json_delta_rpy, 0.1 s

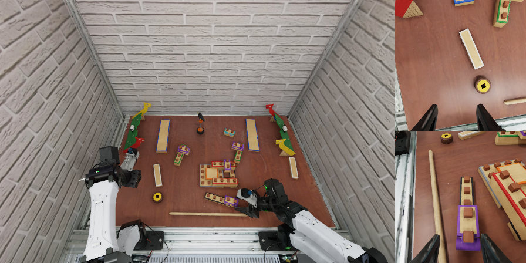R 141 -125 68, 20 81 -55, 96 -26 -3, 52. L 212 334 186, 41 -7 -91, -19 -98 -1, 45. Camera -118 65 903, 63 0 -78, 0 -100 0

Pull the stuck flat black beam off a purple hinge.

{"right": {"position": {"x": 0.4, "y": 1.3, "z": -2.9}, "rotation": {"roll": 0.1, "pitch": -0.1, "yaw": 0.1}}, "left": {"grip": 0.49}}
